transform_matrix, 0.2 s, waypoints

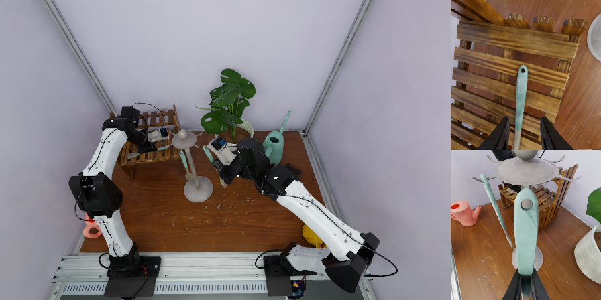R 268 -21 344, 49 74 -46, 83 -56 0, 12. L 462 277 206, 37 -21 -90, -89 -36 -29, 34. Camera -108 -62 892, 62 0 -78, -1 -100 -1
right matrix: 0.255 0.832 0.494 0.268 0.384 -0.556 0.738 -0.021 0.888 0.001 -0.461 0.344; gripper: 0.012
left matrix: 0.264 -0.889 0.374 0.462 -0.910 -0.358 -0.209 0.277 0.319 -0.285 -0.904 0.206; gripper: 0.034

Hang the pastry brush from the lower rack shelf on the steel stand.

right matrix: 0.255 0.832 0.494 0.268 0.384 -0.556 0.738 -0.021 0.887 0.001 -0.461 0.344; gripper: 0.000
left matrix: 0.266 -0.891 0.368 0.461 -0.909 -0.359 -0.214 0.276 0.323 -0.277 -0.905 0.205
